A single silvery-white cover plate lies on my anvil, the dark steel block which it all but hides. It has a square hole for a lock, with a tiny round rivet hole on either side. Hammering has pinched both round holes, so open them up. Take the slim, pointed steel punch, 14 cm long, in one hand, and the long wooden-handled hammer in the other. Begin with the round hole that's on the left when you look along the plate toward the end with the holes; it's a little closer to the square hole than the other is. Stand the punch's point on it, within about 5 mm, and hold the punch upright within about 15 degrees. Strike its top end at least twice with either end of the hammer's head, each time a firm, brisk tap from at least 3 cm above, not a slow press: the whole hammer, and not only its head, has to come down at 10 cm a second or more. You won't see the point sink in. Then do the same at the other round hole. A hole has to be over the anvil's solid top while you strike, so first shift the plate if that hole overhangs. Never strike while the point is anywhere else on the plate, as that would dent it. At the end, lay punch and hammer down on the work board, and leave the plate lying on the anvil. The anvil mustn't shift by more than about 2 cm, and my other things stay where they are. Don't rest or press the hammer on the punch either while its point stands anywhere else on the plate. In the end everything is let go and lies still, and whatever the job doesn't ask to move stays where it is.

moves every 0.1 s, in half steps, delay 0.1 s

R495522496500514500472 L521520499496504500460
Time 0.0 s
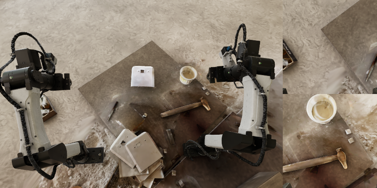C562 R584657352497588548600499508094 L404652339497588548600501504094

R490544493500530500472 L539538496491508500460
R487558490503544499485 L557554496488510501462
R488550492508552497500 L558552494489508504482
R497542496512558497500 L554544492494506504491
R502540501514562498500 L552542493496504505500
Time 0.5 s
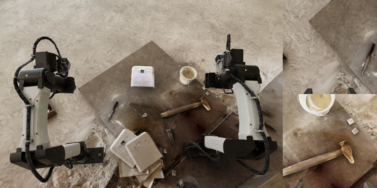C562 R580670349506590543600498490067 L415663340502593538600501493038

R504542502514562498500 L550542492494504504500
R502542501512564497500 L552544493494504504500
R503542499513564495500 L551546495492504503500
R504542497513564495500 L551550495491504505500
R506544496513564495500 L550554497489504504500
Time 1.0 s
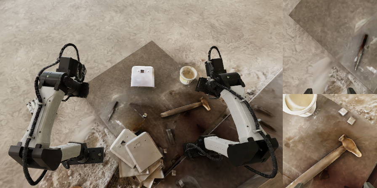C562 R577682349521589540592496460067 L427673338503595531599502485038

R506544496512564497500 L552560498487506505500
R506544496511564496500 L551564500485506504500
R506550496509564495500 L552566498482506505500
R507550494507562494500 L550566497482508505500
R508550493508562493500 L550566497482508505500
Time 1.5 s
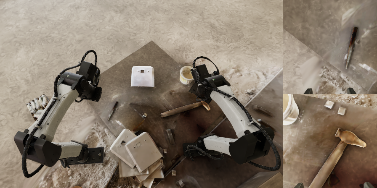C562 R576692348533588533573498432067 L438684338504598521597501476038

R506548492508562493500 L547568493480510504500
R507548490506560492500 L547570493480512504500
R511530492506544492500 L532550493485508504500
R513526491504542491500 L529548489483508503500
R512522488504538491500 L526546488484508501500
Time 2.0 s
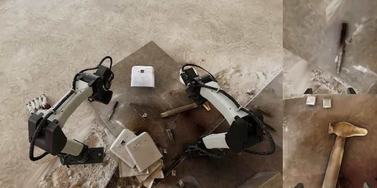C562 R575700349541588524549500413067 L446695339502599512595502468038

R510528487500536491500 L526550486481510502500
R510518487500526491500 L518540484482508500500
R513518486498520490500 L515534483485508499500
R513518486498514490500 L513532482487506499500
R513520486496510489500 L511534481487508499500
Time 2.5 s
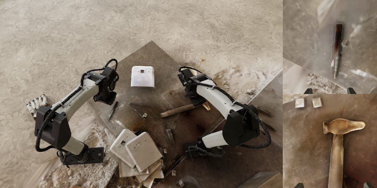C562 R575705349544588518535502406067 L449701340501600507594502466038

R513520486497508488500 L512534479487508500500
R510518487496506489500 L511532481487508500500
R510518487496506489500 L511528481487508499500
R512518488496506489500 L510530478487506499500
R512516488496506489500 L508528477487506499500
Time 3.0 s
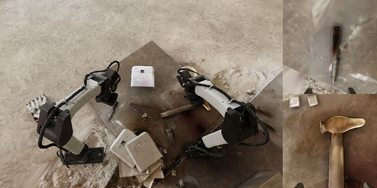C562 R575708349545588517532502405067 L451705341501600506593501464038

R512510488494504489500 L508522477487506500500
R512506488494502489500 L506516478487506499500
R513504486494502489500 L505514480489506499500
R513502486494502489500 L505510480489504499500
R513502486494502489500 L503510479489504499500
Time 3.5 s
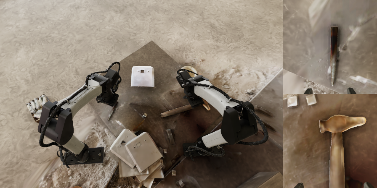C562 R575709349545588517530503405067 L451706340501600505593501463038

R513502486494500489500 L503510479489504499500
R511502485493500490500 L500508482491502500500
R509500486494500493500 L498504486493502501500
R505500489 L495502487
R503500493 L495500491
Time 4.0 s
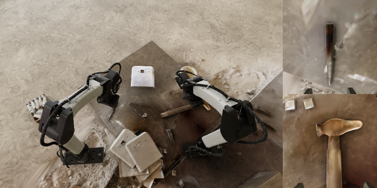C562 R577709348549586515530500405067 L452708339502600501592499462038

R503500495 L496500494
hold
hold
hold
hold
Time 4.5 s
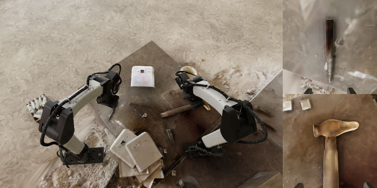C562 R577710347550585514530498405067 L452708338501600500592499461038

R494528499 L502526510
R489558499 L504554520
R488578503 L510576527
R484576515506500505500 L513574535505500498500
R484558525512500508500 L514554540511498496500
R482546529515500509500 L513538535513498495500
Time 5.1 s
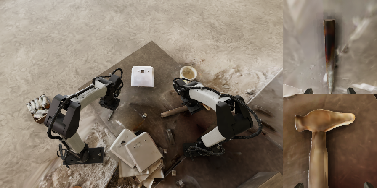C562 R577722343552585509531492405067 L452720338498600494592499461038

R483540527514500509500 L509530528513498495500
R484538524512500508500 L504528520511498496500
R485532522510500507500 L503524517511498496500
R486528520510500507500 L503520517511498496500
R486524520510500507500 L505516518508498497500
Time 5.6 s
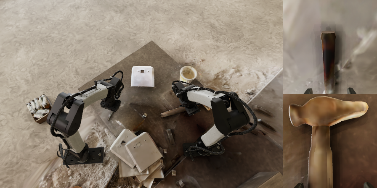C562 R577729344551585511531494405067 L452725338499600496592499461038

R487522518508502506500 L504512520508498497500
R488514516508502506500 L503514517508498497500
R488510516508500506500 L500516513508498497500
R489506515506500505500 L501516512508498497500
R490504513506500505500 L504510515508498497500
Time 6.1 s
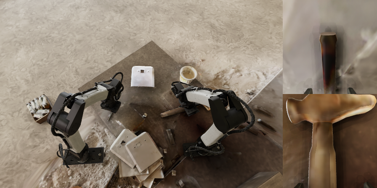C562 R577731345551585512530495405067 L451728338500600497592499461038

R490504513506500505500 L504504520508498497500
R490504513506500505500 L504502520508498497500
R490502511505500504500 L503502517507498499500
R493502506 L503502517507498499500
R496502503 L502502514
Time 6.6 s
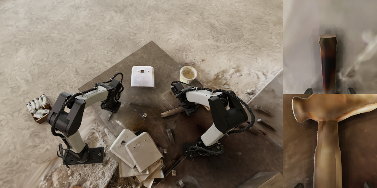C562 R576731346550585514531498405067 L452728339501600498592499461038

R496502503 L501502512
L498500508
L497500505
L498498504
hold
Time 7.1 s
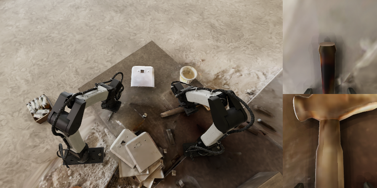C562 R575731346550586515531498405067 L452729340501600500592499461038

hold
hold
L497502501
L497504501
R500498500500500500460 L499504502500500500462
R499498502500500500460 L500504500500500500462
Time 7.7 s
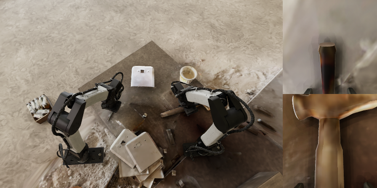C562 R575731346549586514531498405047 L453729340502600500592498461016

R500498500500500500460 L498504499500500500484
R502498496498500499471 L496504498499500502488
R502498496498500499471 L496504498499500502488
R502498496498500499471 L496504498499500502488
R499456497 L497470501
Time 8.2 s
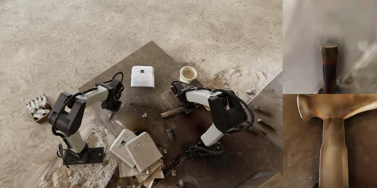C562 R575731347549586515531499405030 L453729340502600500592498461012

R496412498 L499438502
R492392503495486496490 L501416507506500492490
R490382511497470492490 L506400511514500480490
R492392507493456488490 L507394510518500471490
R495402502486448482490 L512392512520500463490
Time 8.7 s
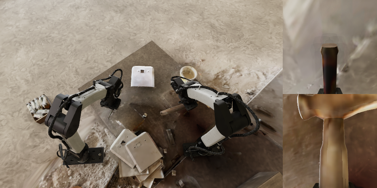C562 R571719347547587515538495408030 L452719341506600504593496463012

R494408504485446480490 L519400516519504460490
R491406509488444479490 L525402516520508458490
R489404515492442479490 L530402521522510457490
R490404517494442475490 L535396525526512455490
R489406519497442474490 L538394531528512454490
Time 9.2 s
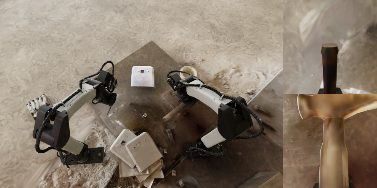C562 R566709347547587518565481426030 L453707344524596513591482462012

R489408519498442472490 L538392536531512453490
R488410521499442473490 L542392542534514452490
R487412523502444472490 L544390547538516452490
R484414525505444471490 L547386551543518452490
R483416527505444469490 L548382553544518452490
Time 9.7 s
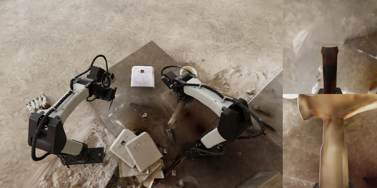C562 R559699348546584528583470453030 L456699348543588520585468458012

R479420530507444470490 L549380556547520451490
R478424532508444468490 L550378559551520453490
R478428534511444468490 L550378559553522454490
R474430536513444468490 L550374559553522454490
R471432539514444469490 L549376561554524455490
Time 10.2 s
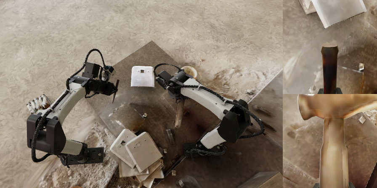C562 R552692349544580540590459484030 L461691356561574529575458449012

R466432544518444471490 L548376562556524456490
R462432548522444473490 L548384562555526457490
R456430552525444474490 L546390561554526459490
R452428555529446476490 L546398561555528462490
R450426556534446480490 L545400559555528462490
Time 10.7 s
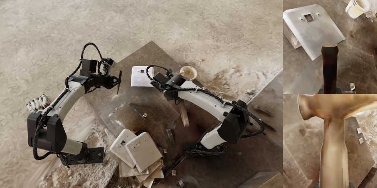C562 R545690351539576552583446516030 L466682365575555535563456436012

R449426558535446481490 L544400558557530463490
R451426557538446485490 L542400557559530464490
R453428553540448486490 L541400554561530464490
R455428549540448486490 L540400552562530467490
R451424552543448489490 L537402548563530470490
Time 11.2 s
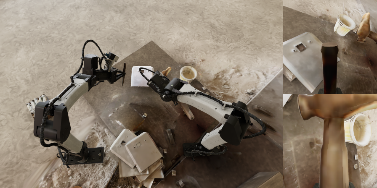C562 R536689356526571566566437541030 L473679375586536535548461421012

R449422553545448493490 L535404547563530470490
R447420552548450496490 L532412544562530472490
R442416552548450501490 L531418541561530473490
R437416554548448505490 L530424536562532476490
R432412554549448510490 L529426533563532479490
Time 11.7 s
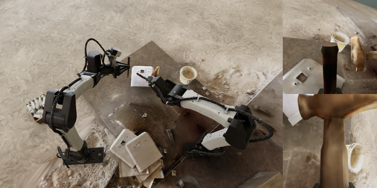C562 R530690360509564576541428555030 L479677386594518530534475409012

R434408555549448514490 L527434528563532479490
R436402556551448517490 L526440525562530481490
R442396559554448521490 L526454525551524484490
R442390559555448524490 L528464529541520488490
R437384559558446527490 L528474529533514491490
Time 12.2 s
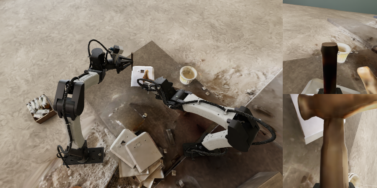C562 R523695364486561578517424563030 L483678395597505522522492403012

R435376558560446532490 L527486528528512493490
R444372549555460533490 L523482513522510495490
R454368541551474533490 L518472500520510496490
R462368535547486531490 L513460491520510496490
R462376539548480534490 L516468499522510495490
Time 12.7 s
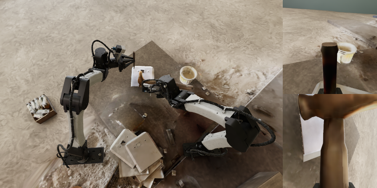C562 R518695367467556576505421561030 L485683400598504521521494403012

R464380543551474533490 L520482505522510495490
R463382547553470534490 L523492508520510496490
R465382541549476532490 L520490500517508497490
R462382539549476532490 L517482497518508495490
R462382538547476531490 L516474499520508494490
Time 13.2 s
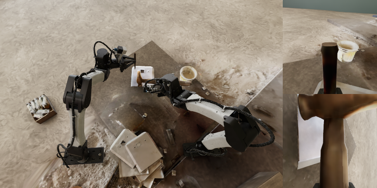C562 R516694369457552574501419558030 L487687402598504520521494402012

R465386537547478531490 L515478501520508494490
R470388537548480529490 L515482501520508496490
R470388535548480529490 L515482501518508495490
R470386535548480529490 L515476501520508496490
R470382535548482529490 L516474499520506496490
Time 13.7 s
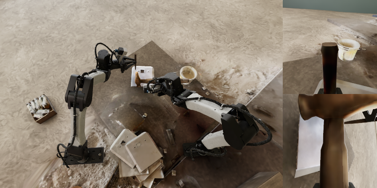C562 R514695371448550570497418557030 L487690404598503520520495402012

R473380534548486529490 L513470495520506496490
R475380530546490528490 L513466495520506496490
R477380529546492528490 L511466496520506496490
R481382531545494528490 L511468496520506496490
R481384531545494528490 L511468496520506496490
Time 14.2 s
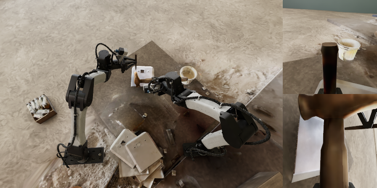C562 R513695371445548568496417555030 L488691404598503520520495402012

R482386529543496527490 L511468496518506495490
R484394525539498525490 L509470495517506497490
R484402521535498523490 L507478494512506499490
R487412518532500522490 L504488495507504499490
R490420517528500520490 L502496496
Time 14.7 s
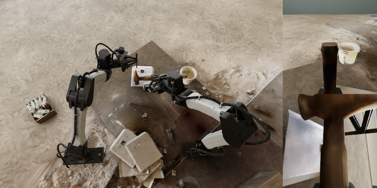C562 R512690373441540570498412548030 L489687404598500518518502402012

R491428514523500517490
R495442511520500514490
R496456509515500511490
R495470506510500507490
R496484505505500504490
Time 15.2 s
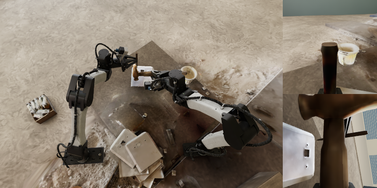C562 R511682375439529574504408540030 L489686403598500517517503402012

R498492504
R499496502
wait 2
L504508502
L509514504
L511526505
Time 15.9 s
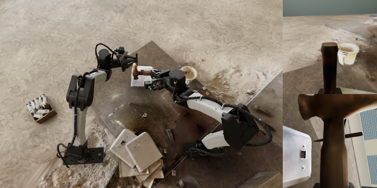C562 R511681375439528574505408539030 L489686403599500517517504402012

L510534507
L506532507
L503522508
L502512510
L502506510
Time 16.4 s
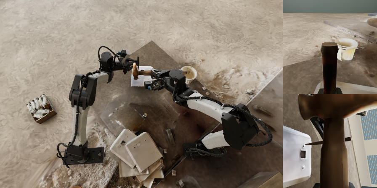C562 R511681375439528574505408539030 L491693403599501516516501401012

L502506510
L500506509
L500506509
L500508509
L500506509
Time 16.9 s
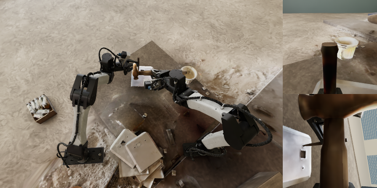C562 R511681375439528574505408539030 L491695403599500516515502401012

L500506509
L498506508
L498506508
L498506508
L498506508
L498506508
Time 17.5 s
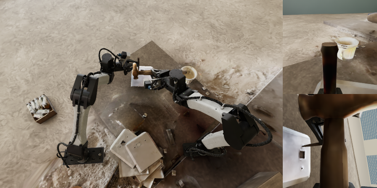C562 R510681376439528574505408539030 L492695403599500515515504401012

L499506506
L499506506
L497506505
L497506505
L498506504
L498506504
L499506502
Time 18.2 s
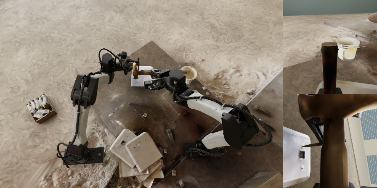C562 R510681376439528574505408539030 L492695404599499516516504401012

L499506502
L499506502
L499506502
L499506502
L499506502
L500506500
L499506502
L500506500
L500506500
L500504500
L500506500
R500470504506502501490 L500504500
R501440507513504501490 L500500500
R500426509515504501490
R505410518522506501490
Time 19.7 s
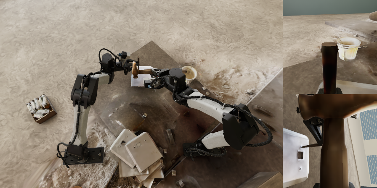C562 R510676377438526574506408538030 L492695404599499517517504402012

R509406524527508499490
R512420526526510497490
R517430543529512496490
R521436559531514495490
R518446561530514497490
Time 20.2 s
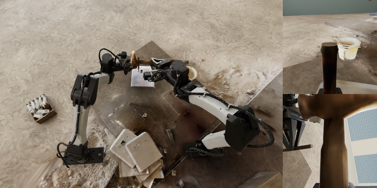C562 R510660382439514578509403524030 L492695404599499517517504402012

R513460577534514498490
R510476587537512497490
R510482582535512496490
R511486585530510497490
R510482582527506499490
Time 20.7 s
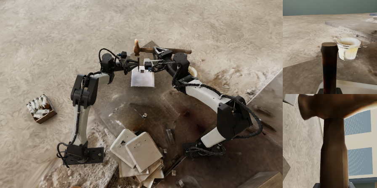C562 R514658398446504584509401511030 L492695404599500517517504402012

R505478573526502501490
R500512547522500501490
R495548520516500499490
R489568504512498497490
R491594496508498497490
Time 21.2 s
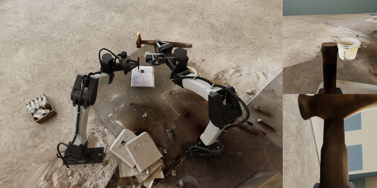C562 R515658408448494585512401501030 L492695404599500517517504402012

R492612494504498495490
R494622495503498495490
R494620493504498495490
R495612491506500496490
R498546490508500497490
